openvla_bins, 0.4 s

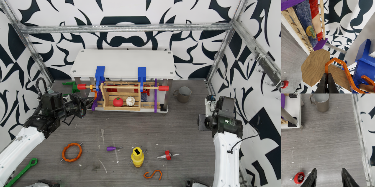R 289 126 754, 6 9 99, 100 6 -6, 44. L -226 28 777, 60 -32 74, 1 -92 -40, 4. Camera 889, -1 -63 -77

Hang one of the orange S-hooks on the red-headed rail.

128 128 128 128 128 128 121 126 128 127 128 128 128 50
